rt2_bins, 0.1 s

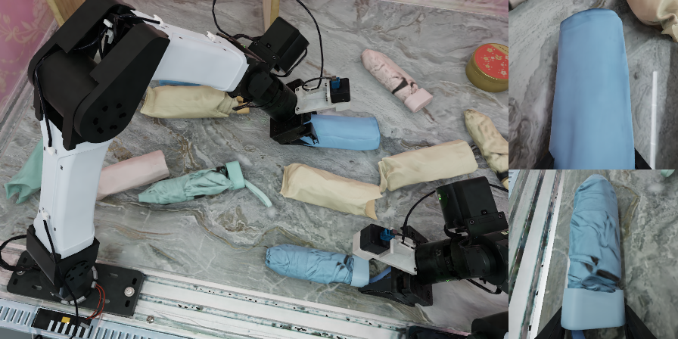R 99 -139 18, -8 69 -72, 100 3 -8, 51. L 343 -20 22, 10 -63 -77, -99 -15 0, 47. Camera -120 4 706, 47 9 -88, 19 -98 1

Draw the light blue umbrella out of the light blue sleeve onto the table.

0 127 128 136 128 129 129 59 128 128 136 128 128 128 64
